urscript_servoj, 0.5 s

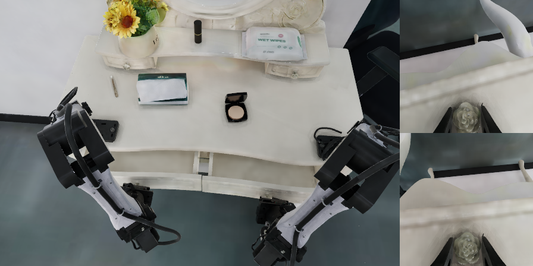R joints 141 137 70 -53 31 -29, -144 -173 62, 65 12 -75, -2 99 14, 32. L joints -141 137 69 -60 -12 40, -141 233 62, 60 21 -77, 0 97 26, 32. Camera -384 0 908, 47 6 -88, 9 -100 -1
servoj([2.4540, 2.3934, 1.2284, -0.9309, 0.5365, -0.5015]) # right
rq_move(167) # right
servoj([-2.4532, 2.3878, 1.1995, -1.0457, -0.2131, 0.7045]) # left
rq_move(167) # left

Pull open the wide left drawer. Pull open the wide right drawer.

servoj([2.5897, 2.5573, 1.6148, -1.1531, 0.4491, -0.3738]) # right
rq_move(176) # right
servoj([-2.5293, 2.4697, 1.4774, -1.1338, -0.0007, 0.6858]) # left
rq_move(177) # left
